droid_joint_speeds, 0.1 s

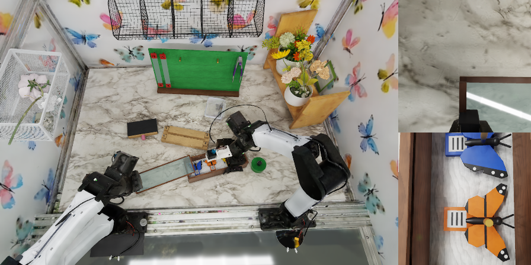R joints 28 98 54 -39 -28 -71, 218 -80 31, -15 47 -87, 97 25 -3, 94. L joints -28 42 28 -60 -3 -45, 133 251 63, 28 -7 -96, 28 -95 15, 16. Camera -91 16 901, 45 -1 -89, -3 -100 0

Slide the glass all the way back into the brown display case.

[-0.02, -0.12, 0.21, -0.16, -0.33, 0.06, 0.00, 0.44, -0.08, 0.09, -0.29, -0.04, 0.46, 0.99]
